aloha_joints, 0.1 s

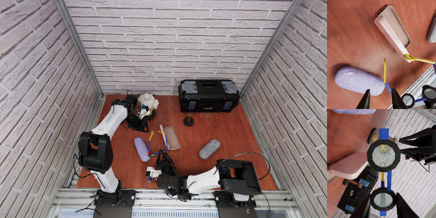R joints 86 107 45 40 71 -98, 189 65 143, 97 22 -13, 0 50 87, 37. L joints -10 99 84 -68 27 12, 320 171 156, 1 -46 -89, -40 -82 42, 31. Camera -116 73 900, 62 -1 -78, 1 -100 2
[-0.169, 1.736, 1.458, -1.195, 0.465, 0.213, 0.33, 1.502, 1.870, 0.780, 0.696, 1.243, -1.706, 0.40]

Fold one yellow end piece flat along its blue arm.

[-0.170, 1.727, 1.471, -1.221, 0.493, 0.229, 0.33, 1.502, 1.870, 0.780, 0.696, 1.243, -1.706, 0.25]
